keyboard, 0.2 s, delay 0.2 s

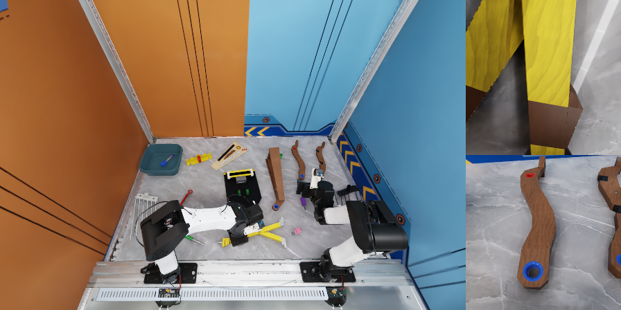R 362 816 507, 5 43 90, 100 4 -8, 94. L 6 857 255, 2 100 0, 29 -1 -96, 18. Camera 876, -1 76 64, 100 1 0

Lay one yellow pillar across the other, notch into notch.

L> w2 e1 x18
